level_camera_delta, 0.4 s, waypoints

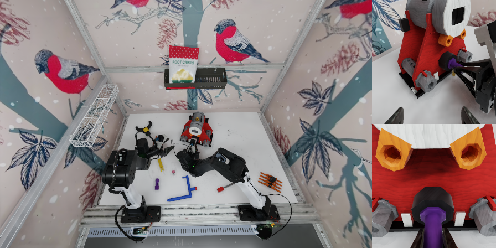R 34 838 520, 24 18 95, 97 2 -25, 18. L -118 776 493, 79 21 58, 58 7 -81, 59. Camera 897, -2 77 64, 100 2 0

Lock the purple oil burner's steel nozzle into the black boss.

R499489491503503501525 L498499497485493506501
